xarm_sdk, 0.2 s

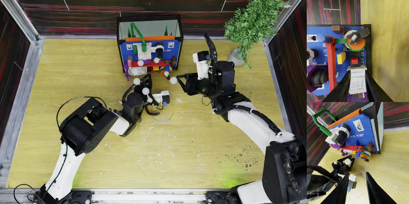R 422 -124 165, 63 61 -48, 41 -79 -45, 40. L 475 8 63, 95 -30 -12, -11 4 -99, 30. Camera 4 -5 857, 42 -1 -91, 0 -100 1
right.set_servo_cartesian([422.0, -123.5, 164.7, -136.7, -48.7, -7.7])
right.set_gripper_position(372)
left.set_servo_cartesian([474.6, 7.5, 62.6, -96.6, 0.4, -107.6])
left.set_gripper_position(286)

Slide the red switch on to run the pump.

right.set_servo_cartesian([422.1, -123.3, 164.7, -136.7, -48.7, -7.7])
right.set_gripper_position(375)
left.set_servo_cartesian([480.8, 5.4, 67.5, -95.1, 0.3, -107.2])
left.set_gripper_position(306)
